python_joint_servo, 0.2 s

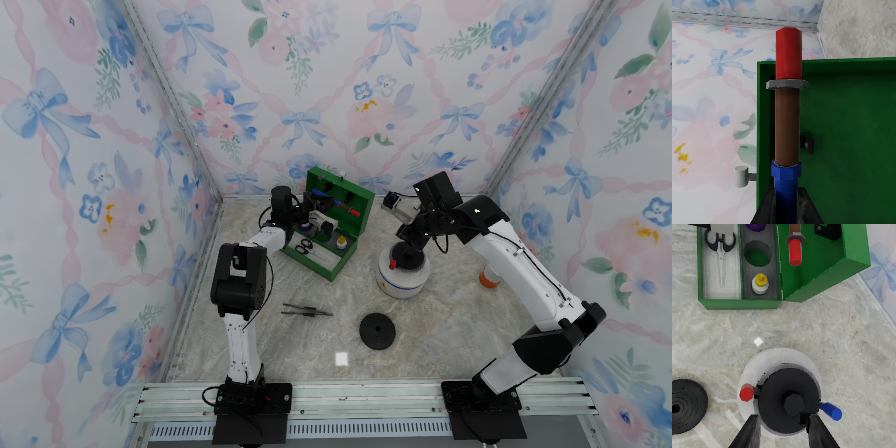R joints 30 95 107 -68 0 -25, 349 -96 303, 47 29 -83, 76 -60 23, 32. L joints -9 120 81 27 50 96, 534 96 215, 50 -86 -12, -12 7 -99, 14. Camera -94 95 902, 61 -2 -79, -1 -100 1
right.servo_j([0.532, 1.661, 1.873, -1.192, -0.003, -0.429])
right.gripper.move(0.032)
left.servo_j([-0.150, 2.095, 1.415, 0.473, 0.881, 1.678])
left.gripper.move(0.014)

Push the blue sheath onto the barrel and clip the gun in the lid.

right.servo_j([0.510, 1.631, 1.833, -1.248, 0.027, -0.436])
left.servo_j([-0.132, 2.179, 1.520, 0.441, 0.854, 1.682])
left.gripper.move(0.009)
